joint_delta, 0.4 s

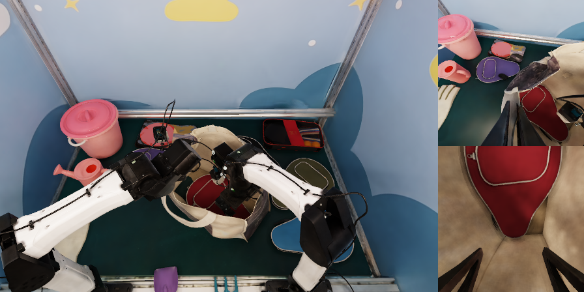R joints 37 97 82 -75 0 -7, 241 -125 140, -1 -2 -100, 69 -72 0, 96. L joints -53 89 91 -63 -42 -51, 302 87 287, 75 10 -65, 14 -99 1, 12. Camera -120 -51 879, 63 -2 -77, -2 -100 1

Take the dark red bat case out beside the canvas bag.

R499610461508520465501 L510505498519535483497
